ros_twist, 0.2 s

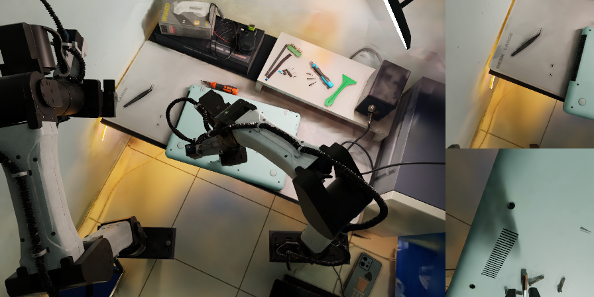R 238 -13 59, 1 1 -100, 98 18 1, 9. L 269 275 313, 46 0 -89, 0 -100 0, 94. Camera -15 10 892, 31 0 -95, 3 -100 1

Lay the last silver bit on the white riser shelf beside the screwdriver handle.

right_twist: {linear: {x: 0.000, y: -0.001, z: -0.029}, angular: {x: 0.00, y: 0.00, z: 0.00}}
right_gripper: {position: 0.008}
left_twist: {linear: {x: 0.000, y: 0.000, z: 0.000}, angular: {x: 0.00, y: 0.00, z: 0.00}}
left_gripper: {position: 0.094}
